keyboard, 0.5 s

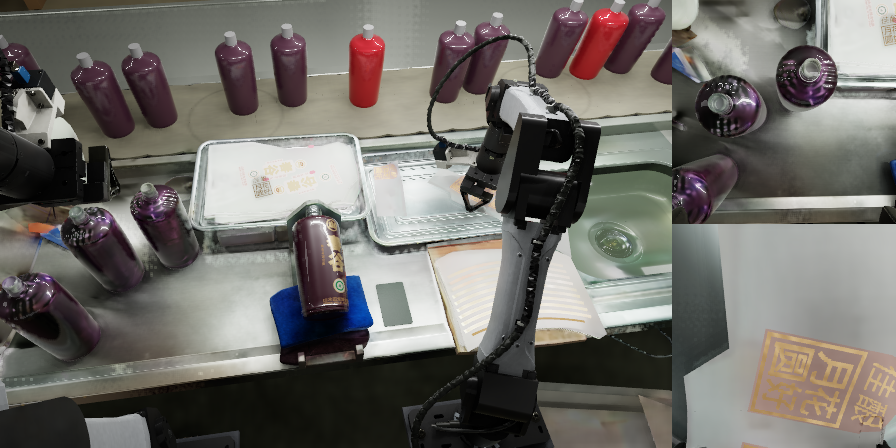R 307 694 600, 0 100 0, 51 0 86, 85. L -317 397 345, -5 88 48, 99 -1 12, 93. Camera 711, 1 80 60, 100 -1 0

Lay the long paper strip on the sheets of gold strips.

R> r45 s2 x2
